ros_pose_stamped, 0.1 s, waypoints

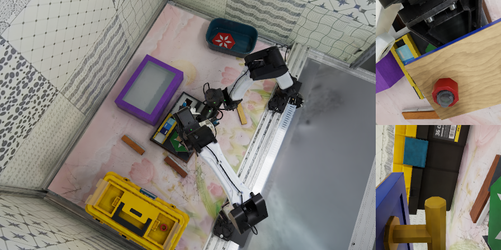R 274 100 106, 11 99 -13, 18 -15 -97, 11. L 290 127 201, 29 -20 -94, -78 52 -35, 37. Camera 158 376 1189, 14 -28 -95, -89 -45 0
right_pose: {position: {x: 0.2742, y: 0.1003, z: 0.1063}, orientation: {x: -0.750, y: -0.035, z: -0.101, w: 0.652}}
right_gripper: {position: 0.0106}
left_pose: {position: {x: 0.2897, y: 0.1274, z: 0.2007}, orientation: {x: -0.466, y: 0.867, z: -0.159, w: 0.085}}
left_gripper: {position: 0.0373}

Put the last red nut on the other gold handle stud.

right_pose: {position: {x: 0.2744, y: 0.1007, z: 0.1078}, orientation: {x: -0.748, y: -0.039, z: -0.102, w: 0.655}}
right_gripper: {position: 0.0000}
left_pose: {position: {x: 0.2756, y: 0.1834, z: 0.2077}, orientation: {x: -0.644, y: 0.745, z: -0.160, w: 0.074}}
left_gripper: {position: 0.0382}
